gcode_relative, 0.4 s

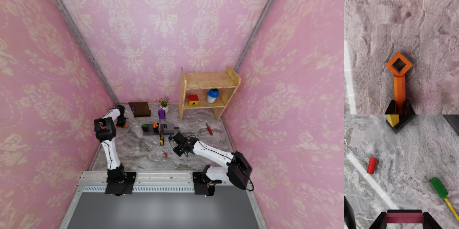R 178 -95 99, 22 28 -93, 77 -64 -1, 43. L 433 433 15, -1 25 -97, 100 1 -1, 11. Camera -111 -54 898, 62 0 -79, 0 -100 0

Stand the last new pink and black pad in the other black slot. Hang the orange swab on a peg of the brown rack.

T1 G91 G1 X40.8 Y20.8 Z16.5 A0.2 B-1.2 C6.1 S38.4
T2 G91 G1 X0.0 Y0.0 Z0.0 A0.0 B0.0 C0.0 S2.4
